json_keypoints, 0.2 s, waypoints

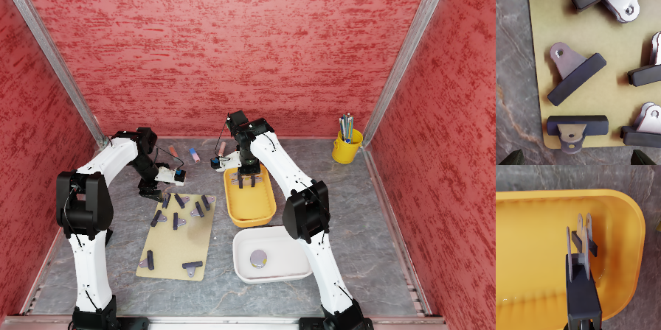R 457 -61 148, 26 6 -96, 95 14 27, 6. L 419 227 78, -3 -23 -97, -99 11 1, 69. Camera -128 -62 888, 63 0 -77, 0 -100 0
{"right": {"points": [425.6, -67.7, 263.5, 444.2, -62.4, 144.4, 469.4, -58.7, 151.4]}, "left": {"points": [423.1, 254.9, 194.6, 374.9, 232.3, 78.2, 463.8, 222.6, 77.6]}}

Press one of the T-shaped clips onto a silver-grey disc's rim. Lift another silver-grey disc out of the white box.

{"right": {"points": [424.5, -68.3, 255.0, 441.3, -65.8, 135.7, 460.6, -62.8, 140.2]}, "left": {"points": [427.5, 262.6, 187.7, 380.5, 246.2, 69.6, 470.0, 237.5, 69.4]}}
